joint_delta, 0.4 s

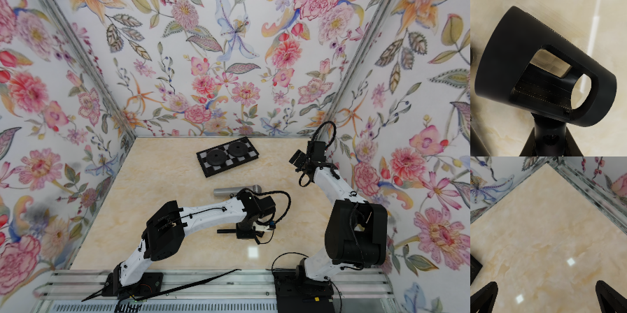R joints -8 94 65 -18 7 31, 441 -383 139, 65 -20 -73, -55 -79 -27, 94. L joints -66 131 108 -67 0 24, 177 -98 31, 0 2 -100, -100 1 0, 25. Camera -56 -59 796, 64 0 -77, 0 -100 0

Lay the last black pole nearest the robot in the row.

R500500500500500500501 L496503500502500492475
